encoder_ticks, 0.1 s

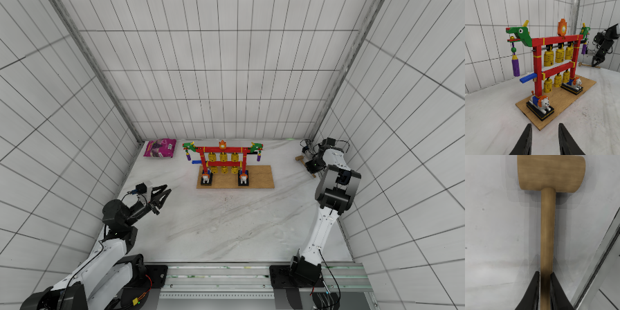R joints -24 136 112 -49 -7 -46, 490 -499 21, 31 -2 -95, 37 -92 14, 11. L joints 10 54 9 44 52 1, 278 213 185, 74 -67 -4, -67 -74 1, 30. Camera -47 -62 794, 64 1 -77, 0 -100 -1
1773,3591,3317,1491,1970,1526,11,2156,2667,2147,2543,2635,2061,30

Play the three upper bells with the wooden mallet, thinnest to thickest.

1772,3571,3389,1413,1970,1525,0,2156,2667,2147,2543,2635,2061,30
